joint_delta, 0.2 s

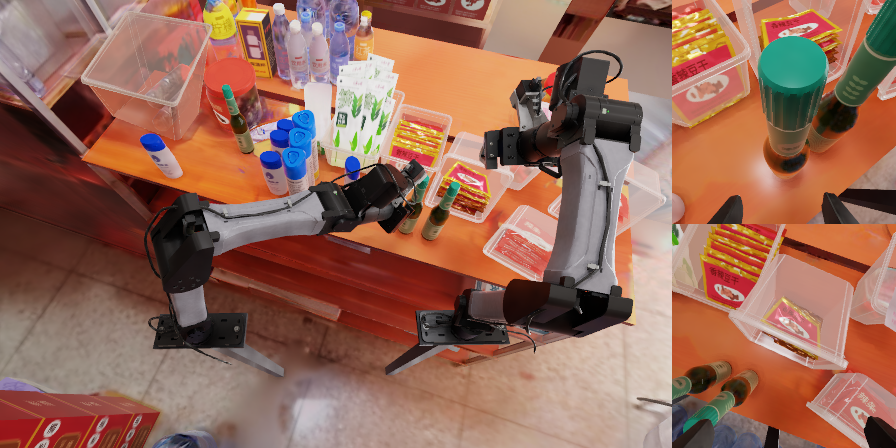R joints -13 75 98 -83 -6 -13, 274 -350 306, 49 1 -87, 3 -100 0, 92. L joints -66 107 85 -19 -9 -9, 240 -161 174, 45 -62 -65, -81 -59 1, 49. Camera -158 -9 859, 45 -1 -89, -1 -100 0

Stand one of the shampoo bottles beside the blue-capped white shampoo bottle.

L485471458499355380512
